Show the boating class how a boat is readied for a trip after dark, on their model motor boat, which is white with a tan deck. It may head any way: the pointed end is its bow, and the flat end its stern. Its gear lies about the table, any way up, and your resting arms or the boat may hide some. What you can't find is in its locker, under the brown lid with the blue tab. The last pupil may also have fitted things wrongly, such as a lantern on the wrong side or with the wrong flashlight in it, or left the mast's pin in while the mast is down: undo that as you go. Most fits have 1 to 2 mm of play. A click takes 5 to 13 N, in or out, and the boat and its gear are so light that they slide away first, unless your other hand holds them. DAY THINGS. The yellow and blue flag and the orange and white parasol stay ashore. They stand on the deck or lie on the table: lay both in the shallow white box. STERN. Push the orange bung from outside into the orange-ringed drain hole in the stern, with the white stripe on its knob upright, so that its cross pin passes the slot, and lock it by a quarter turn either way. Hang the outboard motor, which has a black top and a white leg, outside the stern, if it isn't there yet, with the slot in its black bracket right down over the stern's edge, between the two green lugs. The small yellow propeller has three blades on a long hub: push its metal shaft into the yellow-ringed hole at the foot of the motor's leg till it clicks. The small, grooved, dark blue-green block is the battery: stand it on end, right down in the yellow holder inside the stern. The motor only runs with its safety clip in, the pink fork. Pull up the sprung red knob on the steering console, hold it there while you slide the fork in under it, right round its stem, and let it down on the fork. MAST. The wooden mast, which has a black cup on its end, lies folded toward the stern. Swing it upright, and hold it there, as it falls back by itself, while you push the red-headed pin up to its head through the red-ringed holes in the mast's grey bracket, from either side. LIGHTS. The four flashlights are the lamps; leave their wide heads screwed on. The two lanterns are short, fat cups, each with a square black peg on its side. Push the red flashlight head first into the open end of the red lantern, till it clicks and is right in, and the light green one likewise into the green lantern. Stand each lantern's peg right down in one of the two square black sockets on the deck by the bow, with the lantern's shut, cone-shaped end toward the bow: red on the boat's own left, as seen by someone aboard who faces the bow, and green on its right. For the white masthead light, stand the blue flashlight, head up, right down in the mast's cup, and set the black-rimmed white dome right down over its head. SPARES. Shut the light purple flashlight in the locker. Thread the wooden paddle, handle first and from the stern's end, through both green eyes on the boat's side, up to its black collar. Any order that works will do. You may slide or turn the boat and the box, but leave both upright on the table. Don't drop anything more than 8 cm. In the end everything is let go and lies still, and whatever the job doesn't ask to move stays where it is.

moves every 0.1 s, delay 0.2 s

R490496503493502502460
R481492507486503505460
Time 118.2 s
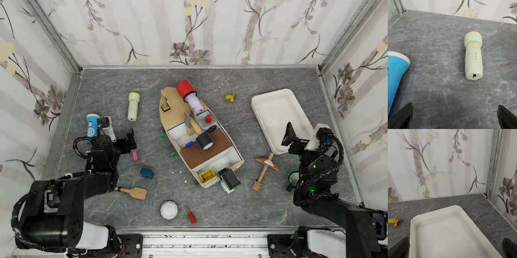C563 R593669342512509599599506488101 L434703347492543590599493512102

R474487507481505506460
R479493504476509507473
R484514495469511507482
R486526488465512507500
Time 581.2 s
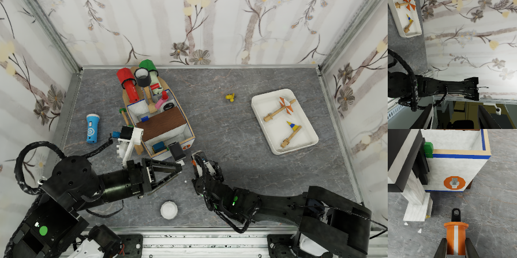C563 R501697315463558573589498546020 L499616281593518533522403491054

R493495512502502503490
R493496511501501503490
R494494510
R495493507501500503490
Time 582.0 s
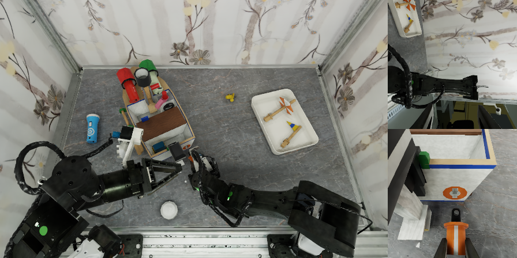C563 R498698319464557574589500545020 L499616281593518533522403491054

R498494503
R498495502
R499497501
R499498501
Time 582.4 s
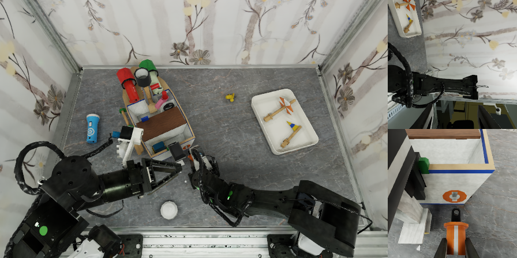C563 R498697320463556574590501544020 L499616281593518533522403491054

hold
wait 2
R499498502502498502490
R498497505503496505490
R499499504503497505490
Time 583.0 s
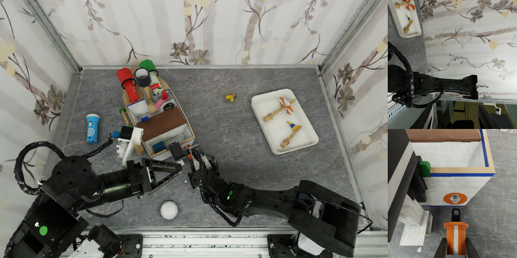C563 R497696320462555574589501545020 L499616281593518533522403491054

R502504500501497502490
R503508496
R504510496
R505511496
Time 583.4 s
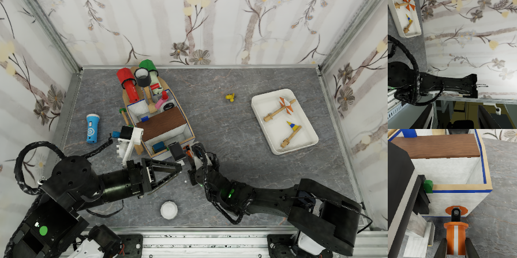C563 R496693322457550575588505547020 L499616281593518533522403491054

R506511496
R505510496
R503506498
R501503499
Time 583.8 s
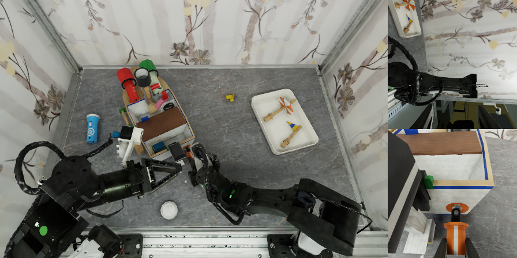C563 R497694321457551574588504548020 L499616281593518533522403491054

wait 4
R500500501
R499500503500501500490
R497500505
R496499507
R495496509501502502490
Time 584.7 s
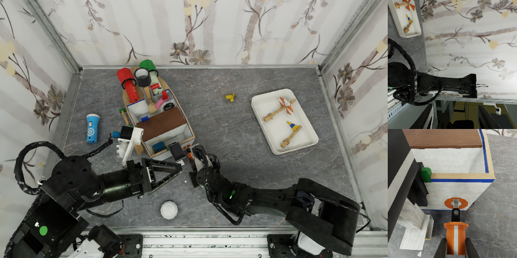C563 R497696321458552574588504548020 L499616281593518533522403491054

R492492511501502503490
R490491512501502503490
R490489513501501503490
R491491512
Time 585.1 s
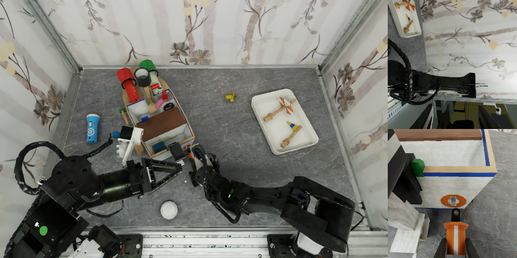C563 R497698322459553574588503547020 L499616281593518533522403491054

R491491512
R490491514
R490490515
R491490513
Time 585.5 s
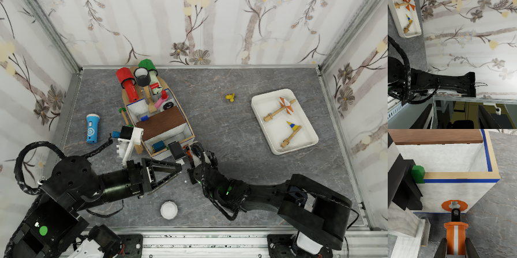C563 R496698324459554574588503547020 L499616281593518533522403491054

R492489510
R493490508
R493489507
R494490507
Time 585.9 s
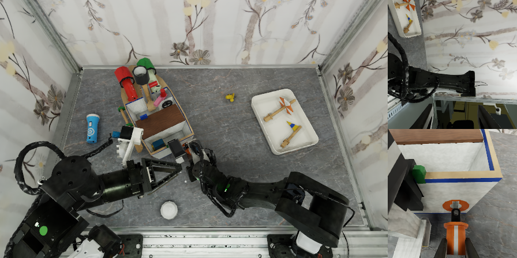C563 R495698326459554574588503546020 L499616281593518533522403491054

R494490507
R494490506
R495490505
R495491503
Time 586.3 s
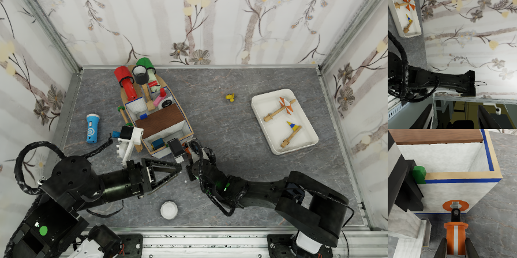C563 R495698327459554574589503546020 L499616281593518533522403491054

R496492502
R496492502
R496493501
R497493501
